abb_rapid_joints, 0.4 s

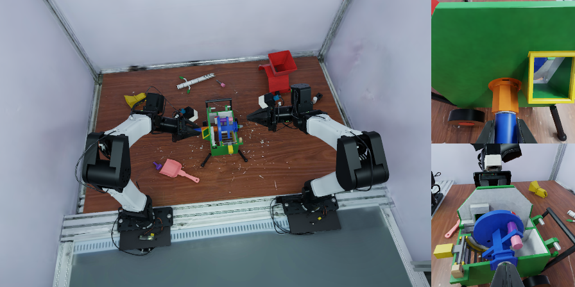R joints 7 80 41 0 -70 -38, 283 -110 185, 14 97 -22, 99 -15 1, 0. L joints -14 94 55 -28 57 63, 288 92 121, 2 -87 -49, -100 -1 -1, 18. Camera -199 45 936, 46 -2 -89, -9 -100 -2
T_ROB_R: MoveAbsJ [6.9,80.2,41.3,0.1,-70.5,-37.6], vmax, fine, tool0;
T_ROB_R: g_MoveTo 0.0;
T_ROB_L: MoveAbsJ [-13.5,94.3,54.9,-27.5,57.1,63.3], vmax, fine, tool0;
T_ROB_L: g_MoveTo 18.0;

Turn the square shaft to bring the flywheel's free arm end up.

T_ROB_L: MoveAbsJ [-12.2,105.1,67.7,-53.8,62.7,63.3], vmax, fine, tool0;
T_ROB_L: g_MoveTo 0.0;
